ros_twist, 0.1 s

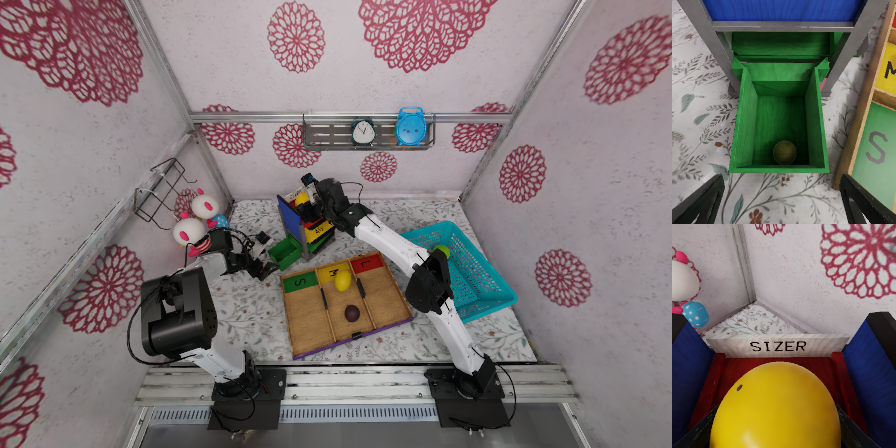R 504 161 235, 66 61 -44, 68 -73 0, 74. L 377 307 73, 49 -53 -69, -73 -68 0, 91. Camera -61 61 800, 64 0 -77, -1 -100 0

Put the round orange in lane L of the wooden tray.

right_twist: {linear: {x: 0.000, y: 0.000, z: 0.000}, angular: {x: 0.00, y: 0.00, z: 0.00}}
right_gripper: {position: 0.067}
left_twist: {linear: {x: 0.000, y: 0.000, z: 0.000}, angular: {x: 0.00, y: 0.00, z: 0.00}}
left_gripper: {position: 0.092}
